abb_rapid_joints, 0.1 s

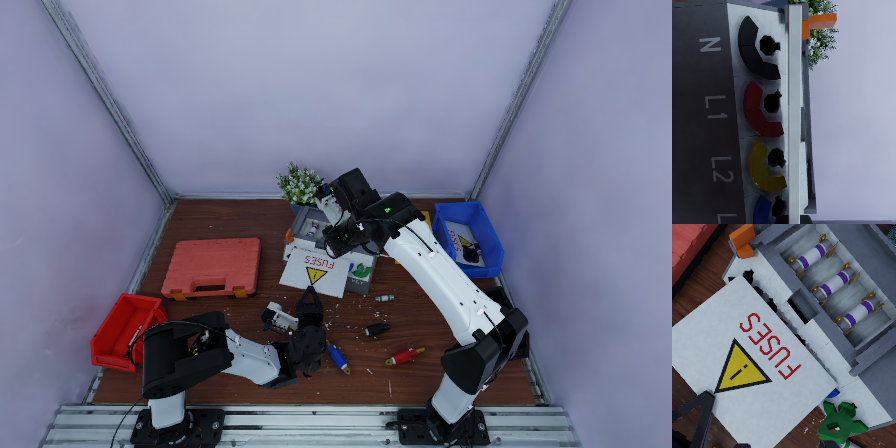R joints 36 97 110 -69 0 0, 330 -64 291, 45 33 -83, 59 -81 0, 31. L joints -70 111 41 59 -71 -95, 281 6 132, 100 3 -6, 6 -8 100, 4. Camera -117 -69 877, 64 1 -77, 0 -100 -1
T_ROB_R: MoveAbsJ [36.4,97.0,110.3,-69.0,0.2,0.0], vmax, fine, tool0;
T_ROB_R: g_MoveTo 31.4;
T_ROB_L: MoveAbsJ [-69.6,110.7,40.7,59.3,-70.9,-95.4], vmax, fine, tool0;
T_ROB_L: g_MoveTo 3.8;

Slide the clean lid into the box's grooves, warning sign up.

T_ROB_R: g_MoveTo 32.2;
T_ROB_L: MoveAbsJ [-69.6,109.6,41.4,62.0,-71.9,-96.4], vmax, fine, tool0;
T_ROB_L: g_MoveTo 0.0;
